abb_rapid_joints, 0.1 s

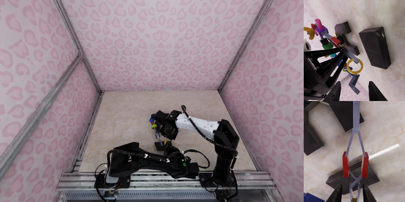R joints 51 107 83 -63 4 80, 236 -31 87, 9 1 -100, -49 -87 -5, 30. L joints -88 110 77 -62 -56 16, 150 -23 113, 82 10 -56, -56 32 -76, 42. Camera -133 67 872, 66 0 -75, -1 -100 -1
T_ROB_R: MoveAbsJ [51.1,106.9,83.3,-62.6,4.2,80.2], vmax, fine, tool0;
T_ROB_R: g_MoveTo 29.5;
T_ROB_L: MoveAbsJ [-88.1,110.2,76.5,-62.1,-55.7,15.7], vmax, fine, tool0;
T_ROB_L: g_MoveTo 41.6;

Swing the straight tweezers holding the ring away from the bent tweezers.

T_ROB_R: MoveAbsJ [51.1,107.6,82.1,-61.7,4.7,80.2], vmax, fine, tool0;
T_ROB_R: g_MoveTo 28.3;
T_ROB_L: g_MoveTo 41.4;
